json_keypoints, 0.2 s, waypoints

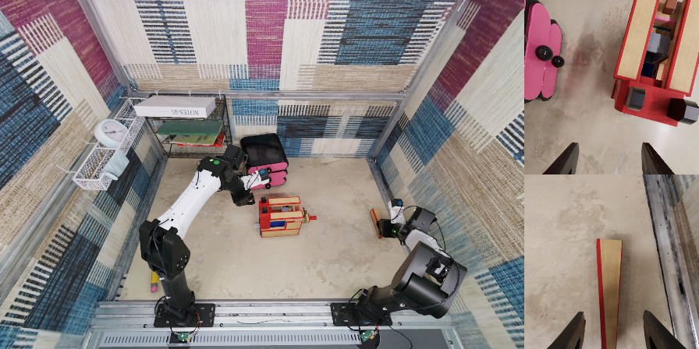R 310 -475 60, 63 -5 -77, -8 -100 0, 53. L 355 85 209, 17 -43 -89, -95 -31 -3, 53. Camera -105 47 911, 63 -1 -78, -1 -100 1
{"right": {"points": [234.2, -469.3, 153.2, 312.8, -438.5, 60.4, 306.9, -511.5, 60.1]}, "left": {"points": [335.2, 136.7, 315.1, 320.9, 73.5, 207.8, 389.9, 96.3, 209.7]}}

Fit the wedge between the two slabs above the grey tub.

{"right": {"points": [240.2, -470.4, 147.3, 317.3, -437.1, 54.1, 313.2, -510.1, 53.3]}, "left": {"points": [337.1, 134.6, 324.0, 329.6, 66.6, 218.8, 399.0, 89.9, 224.5]}}
